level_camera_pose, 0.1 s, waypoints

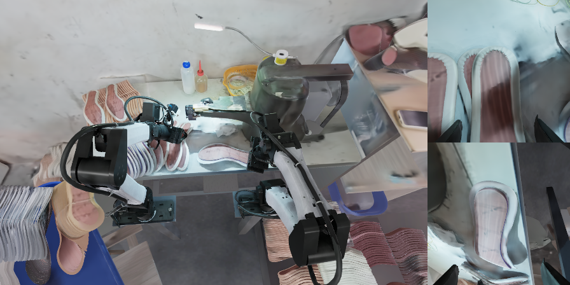R 138 738 353, -22 94 27, -18 23 -95, 75. L -152 790 489, 45 78 43, 86 -26 -44, 64. Camera 838, 0 87 49, 100 0 0
R534684338478594527482523405075 L462698372545578543586474456064

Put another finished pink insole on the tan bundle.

R534684338478594527482523404076 L463701373546577545586475455063
